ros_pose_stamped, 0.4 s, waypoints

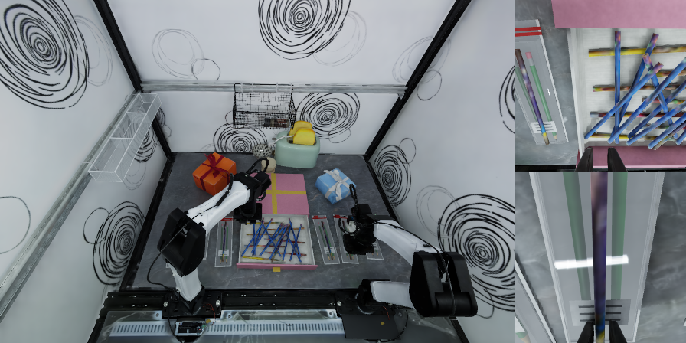R 180 -306 26, -1 0 -100, -8 -100 1, 14. L 257 114 131, 0 0 -100, -3 -100 0, 11. Camera -117 97 884, 64 -2 -77, -1 -100 2
right_pose: {position: {x: 0.1802, y: -0.3060, z: 0.0264}, orientation: {x: 0.999, y: -0.039, z: -0.004, w: 0.003}}
right_gripper: {position: 0.0143}
left_pose: {position: {x: 0.2573, y: 0.1140, z: 0.1310}, orientation: {x: 1.000, y: -0.016, z: -0.002, w: 0.000}}
left_gripper: {position: 0.0106}

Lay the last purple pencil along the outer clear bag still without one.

right_pose: {position: {x: 0.1798, y: -0.3053, z: 0.0410}, orientation: {x: 0.999, y: -0.039, z: -0.004, w: 0.003}}
right_gripper: {position: 0.0100}
left_pose: {position: {x: 0.2571, y: 0.1142, z: 0.1310}, orientation: {x: 1.000, y: -0.016, z: -0.002, w: 0.000}}
left_gripper: {position: 0.0103}
